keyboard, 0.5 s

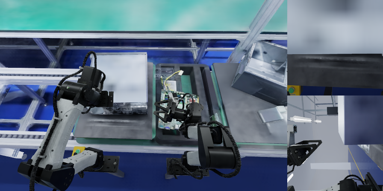R 52 688 340, -96 0 28, 0 100 -2, 93. L -209 612 345, 0 92 39, 100 0 1, 94. Camera 858, -2 85 52, 100 2 0

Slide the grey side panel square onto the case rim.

-
